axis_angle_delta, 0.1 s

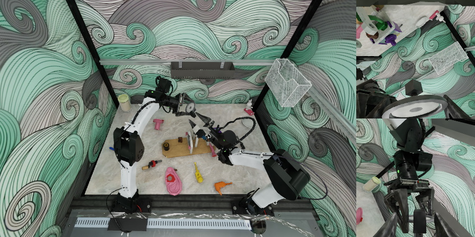R 335 -5 318, 60 72 35, 29 -61 74, 50. L 422 5 301, 7 -91 -42, 85 -16 51, 74. Camera -132 66 861, 65 1 -76, 1 -100 0

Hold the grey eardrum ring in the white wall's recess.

right position: 0.6 0.4 1.1; rotation: 0.28 -0.80 -0.53 1.7
left position: 0.0 0.0 0.2; rotation: 0.30 -0.89 -0.35 0.2; gripper: 3.3
